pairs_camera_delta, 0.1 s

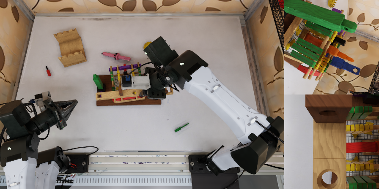R 0 -11 683, -51 30 81, -11 -95 29, 24. L -242 28 692, 65 -50 56, 7 -70 -71, 0. Camera 856, 0 -33 -94

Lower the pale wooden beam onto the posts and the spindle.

R: position x=-7 y=-38 z=-18 rotation rx=-2.4 ry=+0.6 rz=+0.2 grip=-24
